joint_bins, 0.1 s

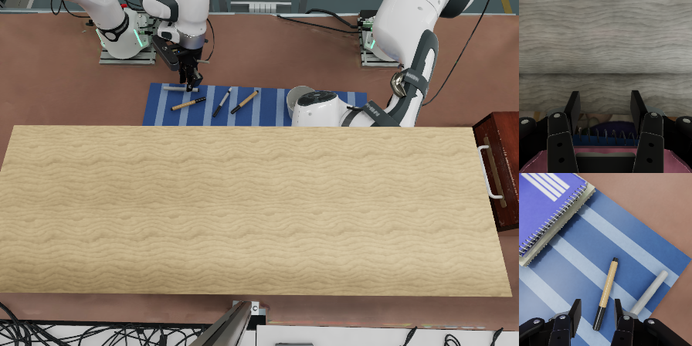R joints 43 -7 15 -153 -26 138 132, 251 -235 129, 22 -27 -94, -80 -60 -1, 40. L joints -29 47 1 -63 41 147 -57, 836 129 323, 76 1 -64, 1 -100 -1, 52. Camera 880 27 1034, -32 -1 -95, -1 100 -1

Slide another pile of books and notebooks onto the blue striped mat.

127 136 128 128 122 136 138 116 128 132 127 134 128 126 130 148
